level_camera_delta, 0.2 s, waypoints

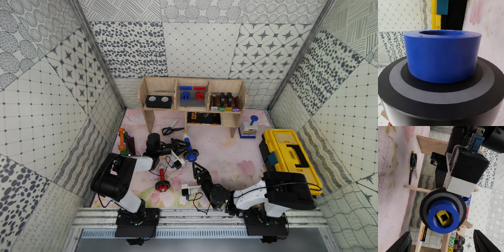R 44 708 306, -47 6 88, -20 -98 -4, 70. L 3 707 425, 97 10 23, -10 99 -4, 24. Camera 881, 1 78 62, 100 -1 0

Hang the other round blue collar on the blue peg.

R498500503500500500501 L501496499502501499476
